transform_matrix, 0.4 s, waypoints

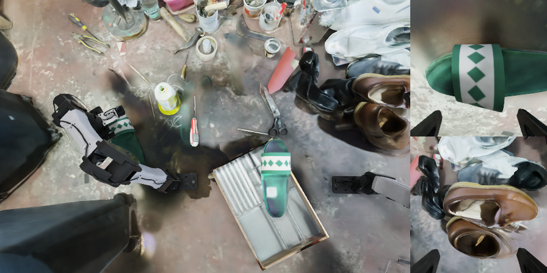R 281 -421 314, 47 1 -88, 2 -100 0, 92. L 218 636 113, -2 -2 -100, -85 -53 3, 91. Camera 71 157 1011, 12 9 -99, 1 -100 -9
right matrix: 0.881 0.018 0.473 0.281 0.017 -1.000 0.007 -0.421 0.473 0.002 -0.881 0.314; gripper: 0.092
left matrix: 0.530 -0.848 -0.021 0.218 -0.848 -0.530 -0.020 0.636 0.006 0.029 -1.000 0.113; gripper: 0.091

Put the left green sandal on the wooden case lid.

right matrix: 0.881 0.019 0.473 0.281 0.018 -1.000 0.008 -0.421 0.473 0.002 -0.881 0.314
left matrix: 0.524 -0.851 -0.008 0.224 -0.851 -0.524 -0.004 0.643 0.000 0.009 -1.000 0.060; gripper: 0.092
